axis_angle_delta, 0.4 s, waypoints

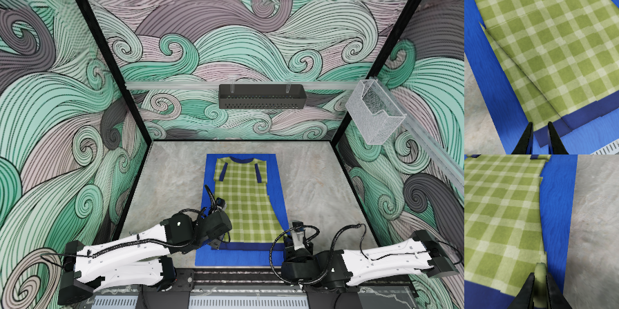R 123 -146 119, 79 25 -57, 23 -97 -10, 11. L 133 115 181, 45 -24 -86, -42 -91 4, 16. Camera -135 57 899, 65 0 -76, 0 -100 0

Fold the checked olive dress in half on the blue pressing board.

right position: -0.4 0.4 0.0; rotation: -0.94 0.28 0.19 4.8; gripper: 0.0
left position: 0.1 -1.0 -0.9; rotation: -0.70 0.46 -0.54 23.5; gripper: 0.3
